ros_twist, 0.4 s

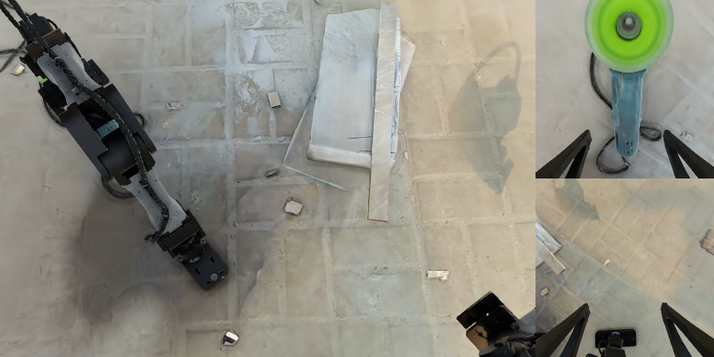R 276 -270 316, 49 -2 -87, -3 -100 1, 93. L 20 628 116, -1 26 -96, 100 0 -1, 89. Camera -17 -65 1064, 23 27 -94, 76 -65 0

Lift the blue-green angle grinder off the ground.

right_twist: {linear: {x: 0.000, y: 0.000, z: 0.000}, angular: {x: 0.00, y: 0.00, z: 0.00}}
right_gripper: {position: 0.093}
left_twist: {linear: {x: -0.004, y: 0.066, z: -0.129}, angular: {x: 0.03, y: 0.01, z: -0.02}}
left_gripper: {position: 0.090}
